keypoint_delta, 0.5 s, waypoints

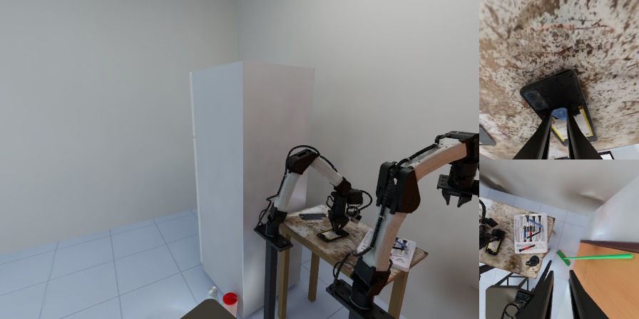R 730 334 725, 29 90 32, 74 0 -68, 23. L 485 627 1035, -1 100 0, 7 0 -100, 21. Camera 648, 0 24 97, 100 0 0

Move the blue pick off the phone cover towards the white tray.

R500500500497500503503500497 L503479481500500503501501494
